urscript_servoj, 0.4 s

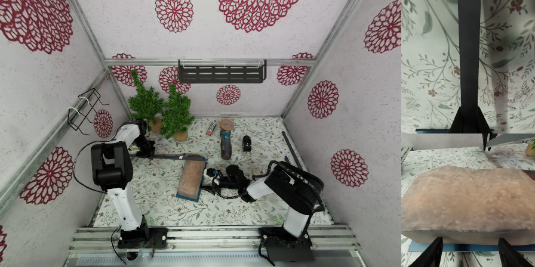R joints 44 110 31 52 -29 -13, 238 41 52, 22 90 -39, 97 -24 1, 69. L joints 8 118 90 -66 6 -69, 374 335 64, -4 -12 -99, 97 -24 -1, 14. Camera -56 59 795, 63 0 -77, -1 -100 0
servoj([0.7655, 1.9170, 0.5329, 0.9006, -0.5013, -0.2306]) # right
rq_move(68) # right
servoj([0.1343, 2.0624, 1.5766, -1.1452, 0.1100, -1.2081]) # left
rq_move(217) # left

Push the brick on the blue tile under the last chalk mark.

servoj([0.8017, 1.9547, 0.5942, 0.8789, -0.4703, -0.2096]) # right
rq_move(66) # right
rq_move(255) # left
